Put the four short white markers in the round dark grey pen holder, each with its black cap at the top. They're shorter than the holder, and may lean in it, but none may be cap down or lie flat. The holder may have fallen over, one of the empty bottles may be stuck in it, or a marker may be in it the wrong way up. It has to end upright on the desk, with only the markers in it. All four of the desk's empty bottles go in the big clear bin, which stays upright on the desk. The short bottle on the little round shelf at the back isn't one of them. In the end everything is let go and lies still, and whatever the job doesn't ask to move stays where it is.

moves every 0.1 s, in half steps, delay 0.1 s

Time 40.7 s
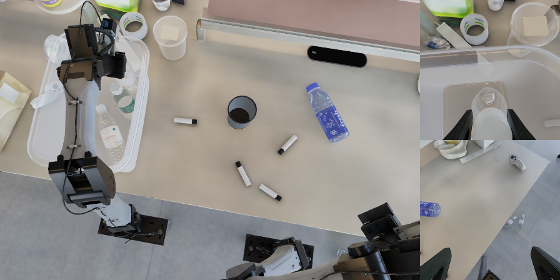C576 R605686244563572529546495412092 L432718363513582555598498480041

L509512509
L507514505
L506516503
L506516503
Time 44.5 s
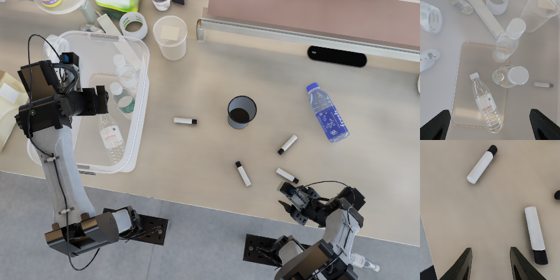C576 R557759269447574541558497581045 L419702328506586551600493501092

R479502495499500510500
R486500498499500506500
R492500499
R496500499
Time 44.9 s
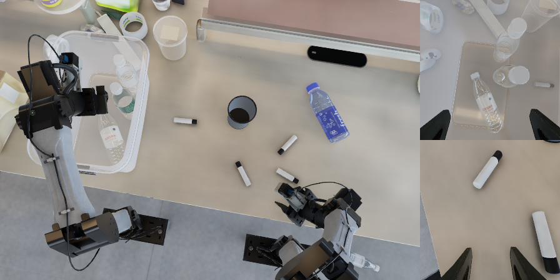C576 R554759268443572541558500581045 L419702328505586551600493501092

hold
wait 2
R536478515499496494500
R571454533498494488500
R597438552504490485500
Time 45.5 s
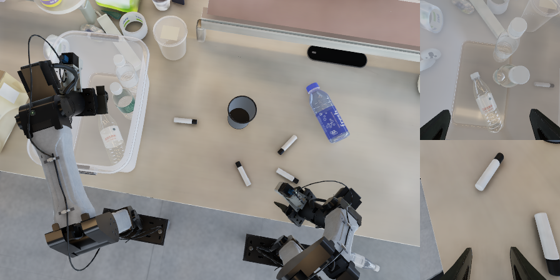C576 R555757269441571539558504581045 L419702328505586551600493501092

R604436555506490483500
R586456543504488487500
R573470537506490487500
R553496534505492489500
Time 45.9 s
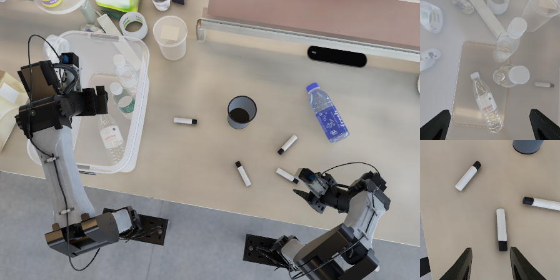C576 R567748278441572537555501584045 L419702328505586551600493501092

R539514535505494491500
R513540521502496498500
R489556509500498502500
R478554501
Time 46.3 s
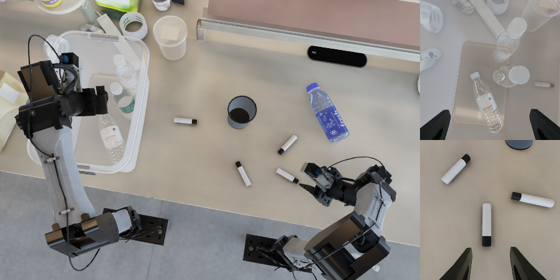C576 R572752282442572538553498585045 L419702328505586551600493501092

R477548497495500507500
R490526501
R496512499
hold
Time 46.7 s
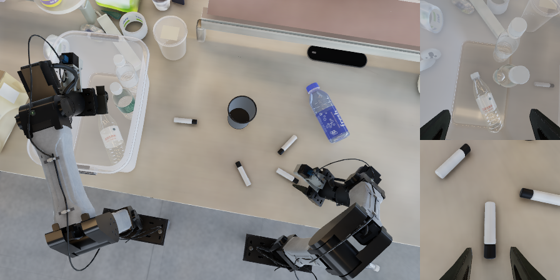C576 R569759282441572536552500585045 L419702328505586551600493501092

hold
hold
R496516502500502500500
R492530503500504500500
R488530502
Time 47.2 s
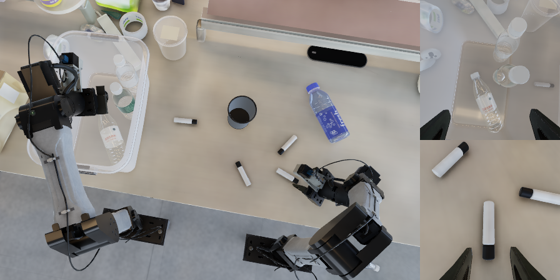C576 R569761282441572538553499585045 L419702328505586551600493501092

R488524500497502504500
R494520501
R496520501
R498514500498500502460
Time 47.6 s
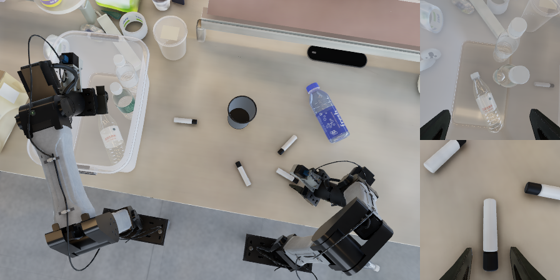C576 R567765283441571538554500584045 L419702328505586551600493501092

R499512496498500498460
R503512494495498495481
R505512493495498495487
R505512493495498495487
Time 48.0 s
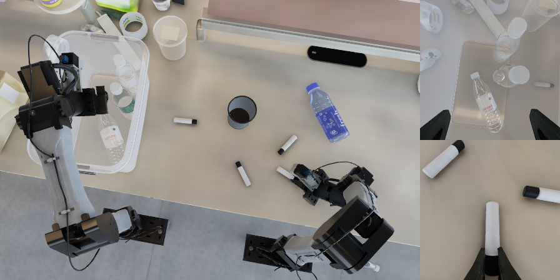C576 R566765283439569540555500583015 L419702328505586551600493501092

R505512493495498495487
R518466496498494486490
R532418500499492480490
R527382519502478469490
R520366548511464462490
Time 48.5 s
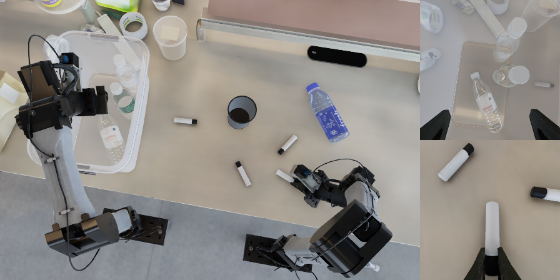C576 R566759281439572534553505585015 L419702328505586551600493501092

R490378566503446457490
R474392576494436452490
R463400589497432442490
R462412594497432434490
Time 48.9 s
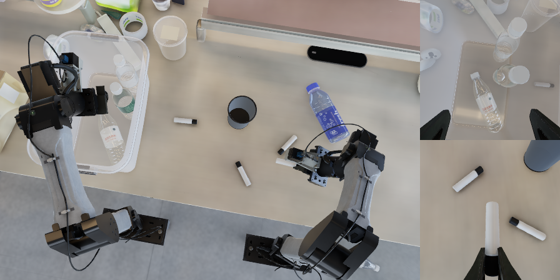C576 R562739292447584515523497597015 L419702328505586551600493501092

R458418596503438427490
R457420602510442420490
R455420607519448415490
R454420611527454412490
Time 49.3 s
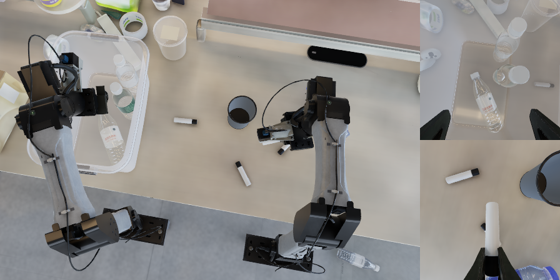C576 R549726309477597501481494598015 L419702328505586551600493501092

R456422613535464413490
R456426613543470414490
R467440603545482424490
R476452592544490432490
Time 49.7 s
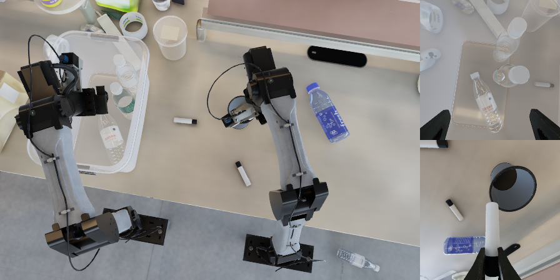C576 R534717328515597518453491588015 L419702328505586551600493501092

R490492566532496448490
R493526543519498459490
R505544522509502475490
R513556506502502482490
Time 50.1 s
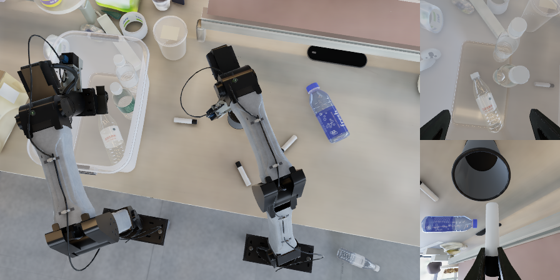C576 R527718338535587534445490583015 L419702328505586551600493501092

R516534500500504488490
R516504496501502492490
R510482501505502495490
R508482501506502497490
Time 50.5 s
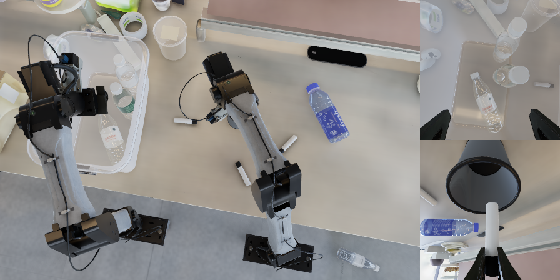C576 R528726338540586532446494584015 L419702328505586551600493501092

R508482499
R508482499
R508482499
R506482499
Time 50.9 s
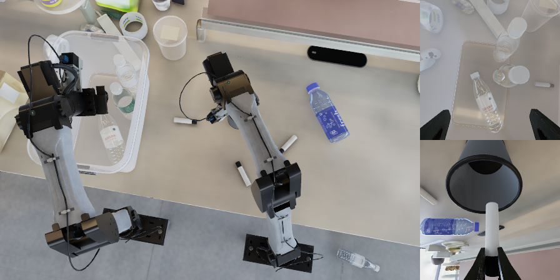C576 R529726338541586532446494584015 L419702328505586551600493501092

R504482499
R502484500
R502486500
R502490500
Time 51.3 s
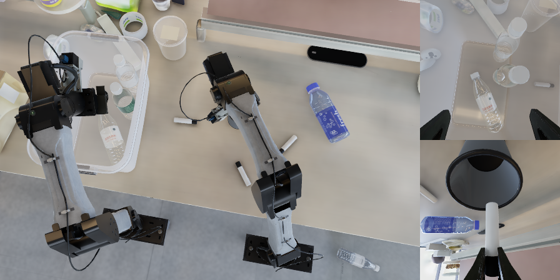C576 R529725338541585533446493584015 L419702328505586551600493501092

R500494500
hold
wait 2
R498534500
R498566498
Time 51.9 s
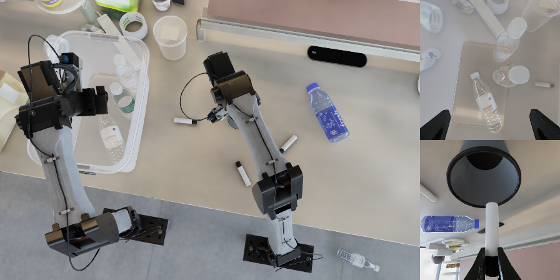C576 R529724339541585534446492584015 L419702328505586551600493501092

R499594494
R501604490494500497490
R501584490494500497490
R501568490494498497490
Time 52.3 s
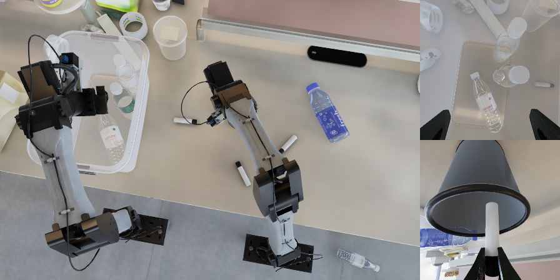C576 R529738339540585535446491584015 L419702328505586551600493501092

R499552494
R499546494
R499534494
R499526494
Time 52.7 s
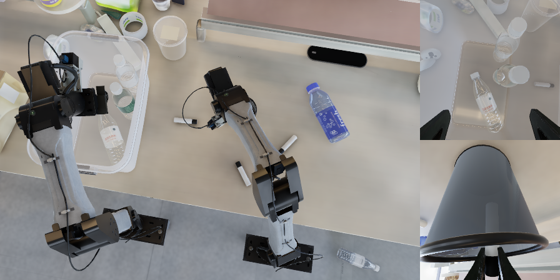C576 R529743339540584535446491584015 L419702328505586551600493501092

R499524494
R499524494
R499524496
R499522496
R499520496
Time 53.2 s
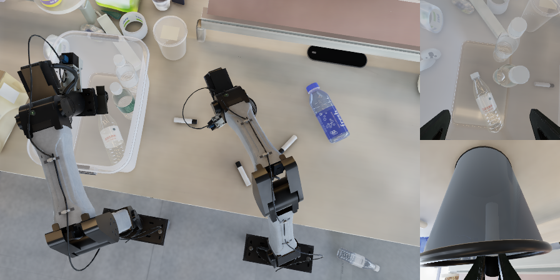C576 R529744339540585535446491584015 L419702328505586551600493501092

R499520496
R500518498
R498514498
R498512498
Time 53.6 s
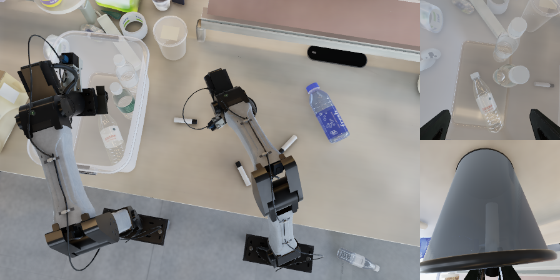C576 R529745338541585534446492584015 L419702328505586551600493501092

R498506498
hold
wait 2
R502500500500500500514
R500500500500500500514
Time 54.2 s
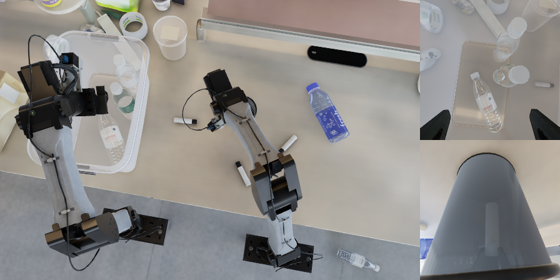C576 R529747338541585534446493584015 L419702328505586551600493501092

R502500500500502500511
hold
hold
hold
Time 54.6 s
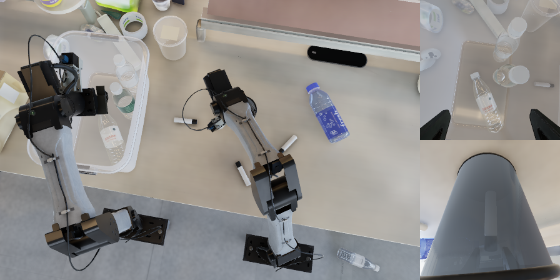C576 R529747338541585534446493584027 L419702328505586551600493501092

R497456504506500503500
R493412507511500505500
R483388506512500513500
R471376510515502520500
R460392501517506534500
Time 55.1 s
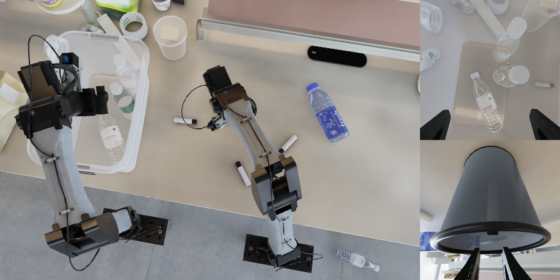C576 R529740337542585532445496584027 L419702328505586551600493501092

R447404497520510546500
R431436485516520564500
R417458479512526581500
R404474474504532594500
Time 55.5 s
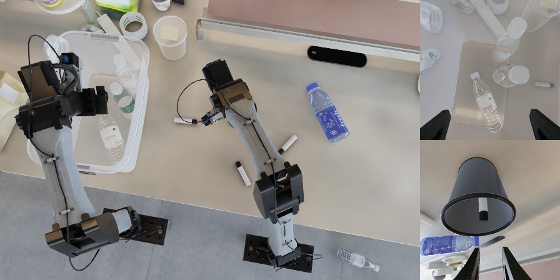C576 R523733337528590534452483586027 L419702328505586551600493501092

R397488469497536603500
R391500468486536607500
R386504464478536608500
R391518466469534603505
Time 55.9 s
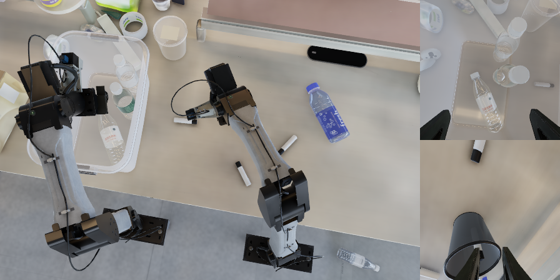C576 R507737334491594532478467592027 L419702328505586551600493501092

R392528463462530600505
R407534470464524583500
R422542474466520567500
R441554483471512544500
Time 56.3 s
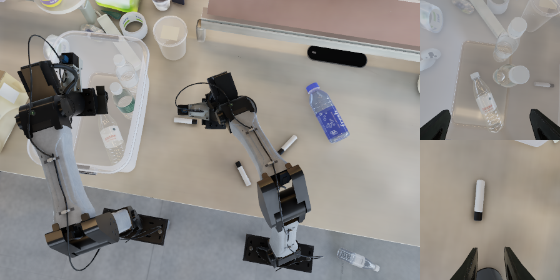C576 R492745332456586525504474596032 L419702328505586551600493501092

R454570486475506527500
R469560492484504518500
R475544493490502513500
R479516491491500511500
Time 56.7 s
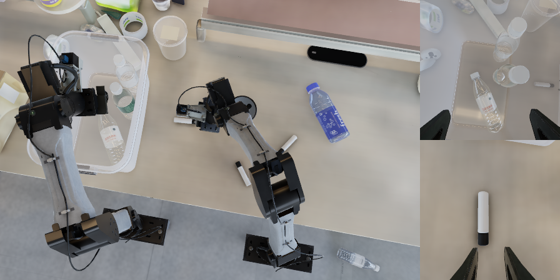C576 R487757332448583521512483598032 L419702328505586551600493501092

R483502490493498511500
R485492492495498511500
R485492494495498511500
R485492494497498510500
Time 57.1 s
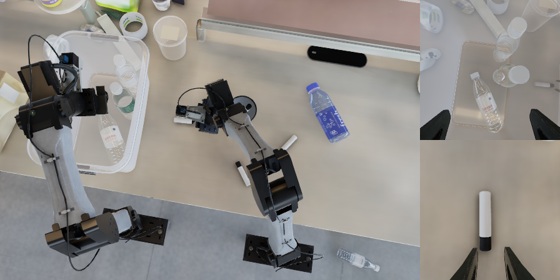C576 R487759332447583520512484598032 L419702328505586551600493501092

R485492494497498510500
R489494493497498508500
R493496493497498504500
R496496497
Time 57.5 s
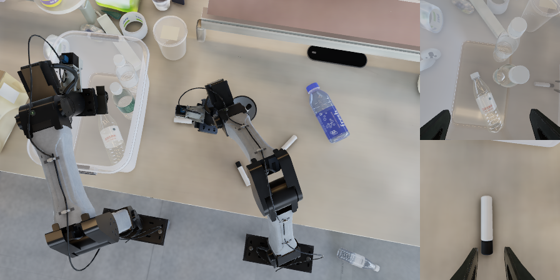C576 R485759331444581519512486598032 L419702328505586551600493501092

hold
hold
hold
hold
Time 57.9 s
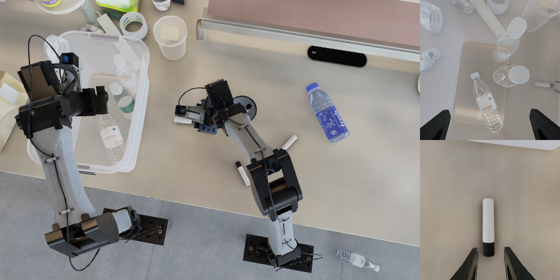C576 R485759331443580518512486598032 L419702328505586551600493501092

R498514502
R496530501502502498500
R496538502
R500542500497502494500
R504540501499502494500
R505536505
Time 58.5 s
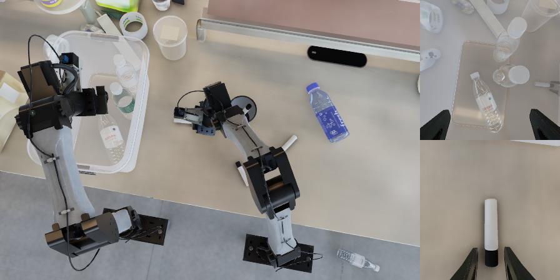C576 R483763331443580518511487598032 L419702328505586551600493501092

R505524505501504496469
R506520503501504496469
R508518501499502494486
R510518501499502494486
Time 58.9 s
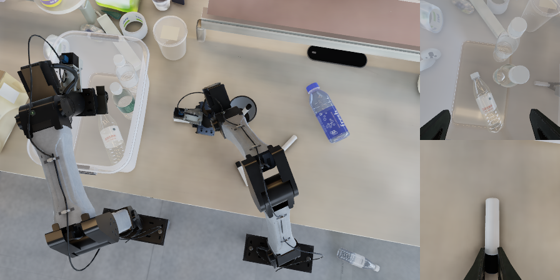C576 R483765331442580519512485598015 L419702328505586551600493501092

R510518501499502494487
R511458509505502495490
R512398519511502494490
R531354520520500481490
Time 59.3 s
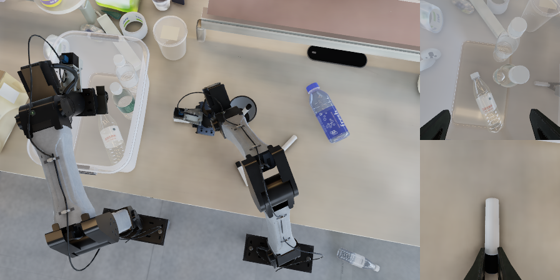C576 R483764330444581517512488599015 L419702328505586551600493501092

R540318531535496471490
R562296542551486455490
R580298544559480438490
R594330542555472422490
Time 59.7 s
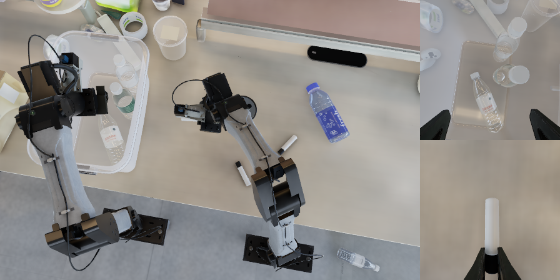C576 R492746328461591517506485599015 L419702328505586551600493501092

R604360541549468413490
R610376540543466408490
R614384538536466405490
R612398536528464404490
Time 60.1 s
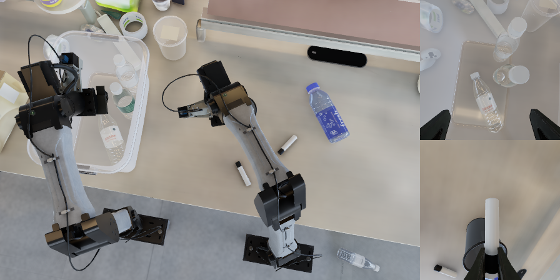C576 R506727330498596528481472594015 L419702328505586551600493501092

R611412532519464401490
R601432529510468408490
R588442527505472415490
R567476520501478433490
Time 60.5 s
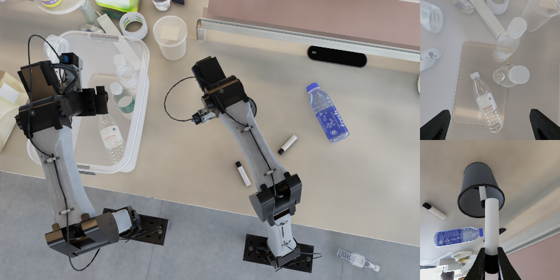C576 R521719332534587534455484588015 L419702328505586551600493501092

R550504514497484448490
R535528506496490466490
R521538507499492478490
R513522504500494486490
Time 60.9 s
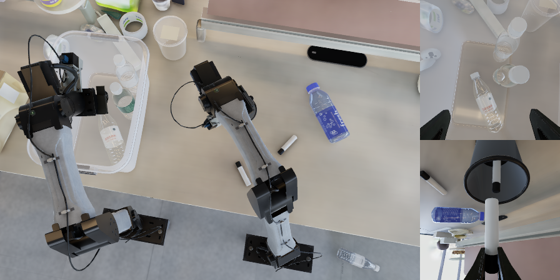C576 R527723333551579535446498584015 L419702328505586551600493501092

R512498502503496490490
R509482505505496493490
R509482505505498493490
R508480503505498495490
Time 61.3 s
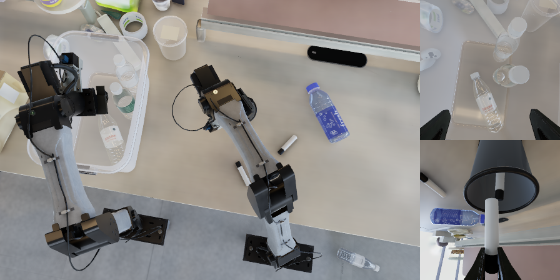C576 R528727333553578534446500584015 L419702328505586551600493501092

R506480503505498495490
R506482503503498496490
R504482501
R502484502
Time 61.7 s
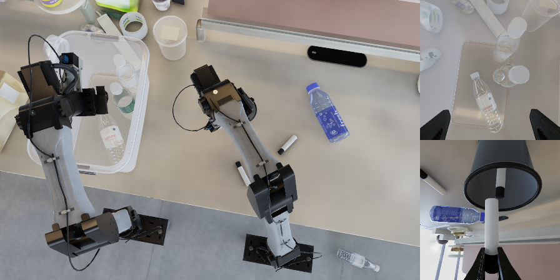C576 R529726334554577535445501583015 L419702328505586551600493501092

R500486500
R500488500
R500488500
R498488500
R498488500
R498488502
R498490502
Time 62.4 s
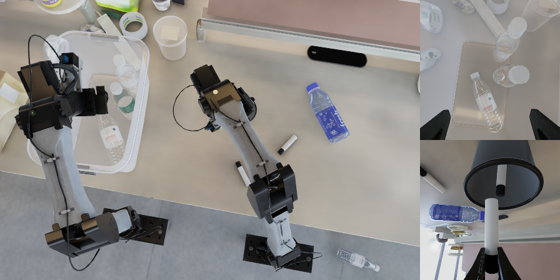C576 R529726334555576535445501583015 L419702328505586551600493501092

R498492502
hold
hold
hold
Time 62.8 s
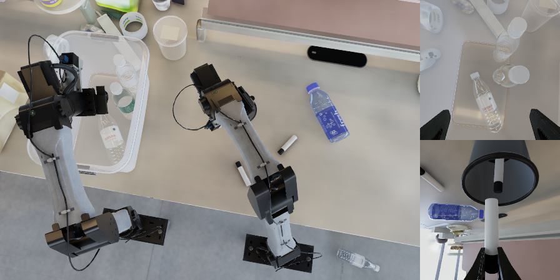C576 R529724334554576536445500583015 L419702328505586551600493501092

hold
R500530498
R501558496
R505584491
R506596485491500495490
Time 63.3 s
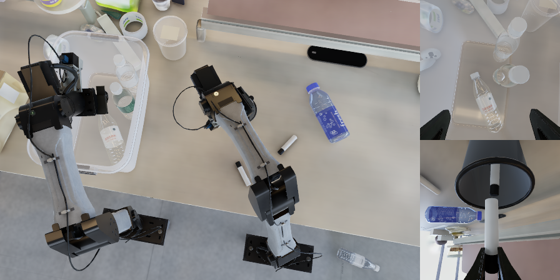C576 R528728335553576538445497583015 L419702328505586551600493501092

R506580487491500495490
R504560487494500497490
R505550491494500497490
R505548489494500497490
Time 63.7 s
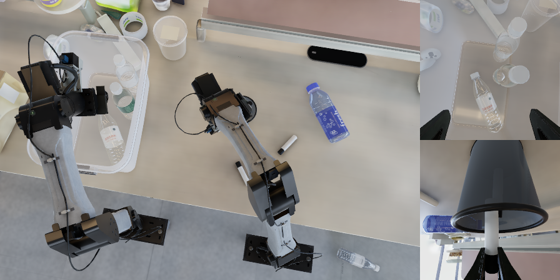C576 R528736335553576538445497583015 L419702328505586551600493501092

R505540491494500497490
R507536489494500497490
R505532489494500497490
R505530489494500497490
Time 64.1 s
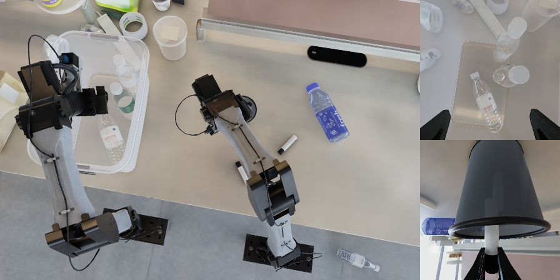C576 R528738335553576538445497583015 L419702328505586551600493501092

R505528489494500497490
R505528489494500497490
R503524492494500497490
R501516496
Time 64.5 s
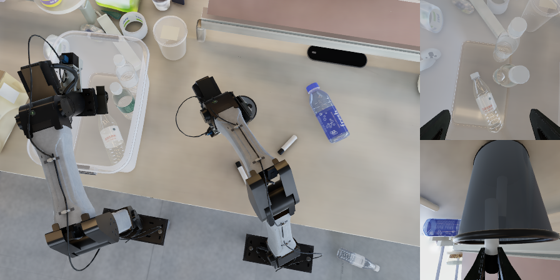C576 R529740334554576537445499583015 L419702328505586551600493501092

R500512498
R502512498
R502512498
R500512500
R500510500
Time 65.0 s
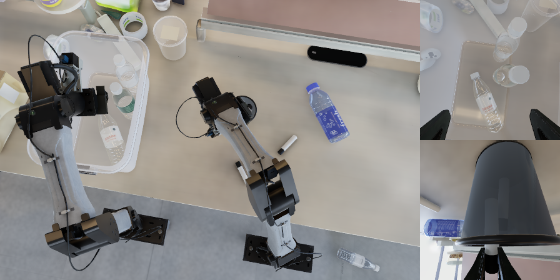C576 R529741333554576537445499583015 L419702328505586551600493501092

R500508500
R500504500
hold
hold
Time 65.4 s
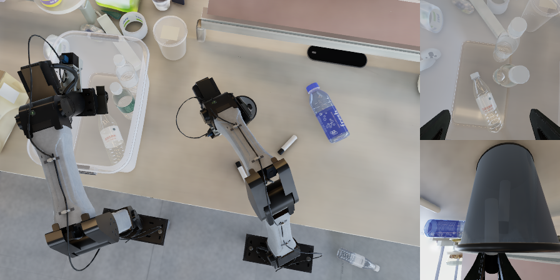C576 R529741333554576536445500583015 L419702328505586551600493501092

R500502502500500502514
R500500502500500502514
R500500500500500500511
hold
hold
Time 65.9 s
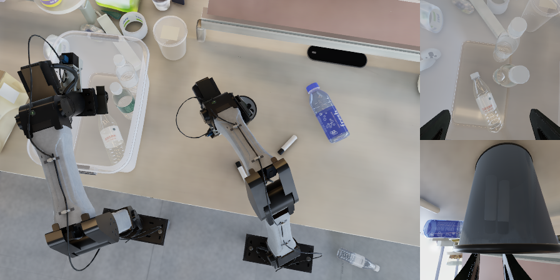C576 R529742333554576536445500583027 L419702328505586551600493501092

hold
R496452501504500503500
R492404503509500505500
R482384500512506515500
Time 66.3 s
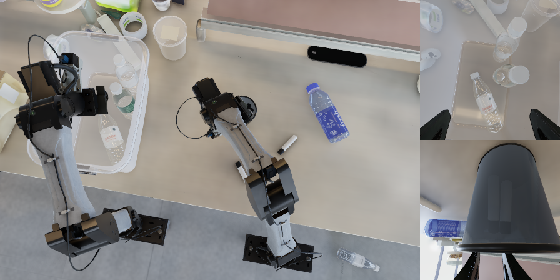C576 R529740332555576534445502583027 L419702328505586551600493501092

R472382500517510524500
R471410480520526534500
R472430469523538541500
R472452451526560549500
